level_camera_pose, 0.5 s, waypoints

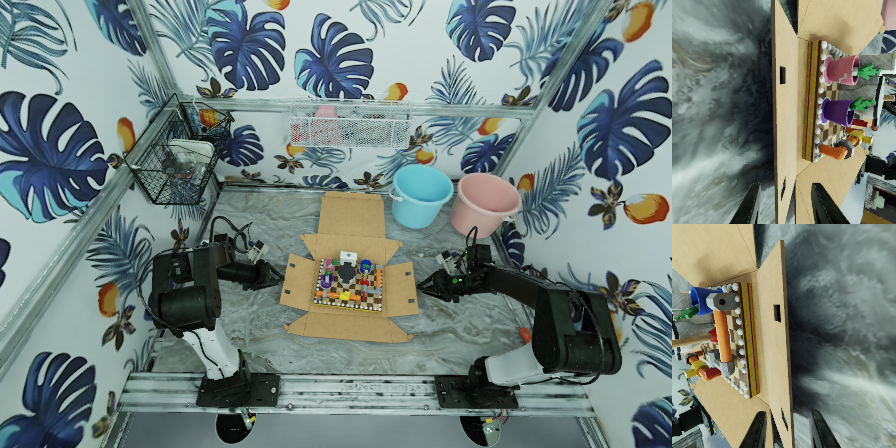R 298 786 407, -67 70 25, 70 71 -10, 30. L -160 785 429, 76 63 16, 64 -77 -4, 34. Camera 854, 2 76 64, 100 -3 0
R575696352433570525570571490030 L460696357576563516564423496034

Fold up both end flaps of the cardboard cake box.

R574696351427564524565576495030 L460696357576563516564423496033
